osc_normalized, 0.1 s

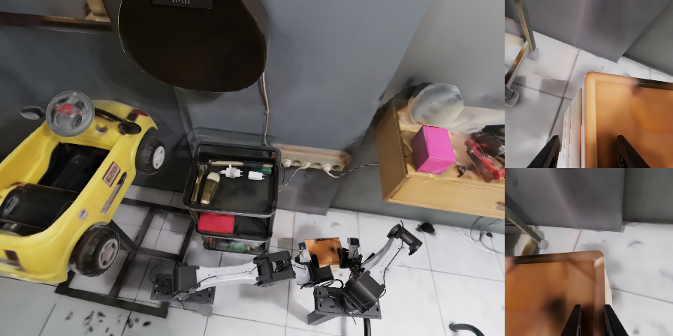R 278 -368 -304, 76 28 -59, 19 -96 -21, 22. L 243 -200 -309, 76 -7 -64, 14 -95 28, 53. Camera -163 36 992, 56 4 -83, 8 -100 1

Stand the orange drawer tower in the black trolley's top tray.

[0.000, 0.000, 0.000, 0.000, 0.000, 0.000, 0.53, -0.002, 0.001, 0.001, 0.000, 0.000, 0.000, -0.13]
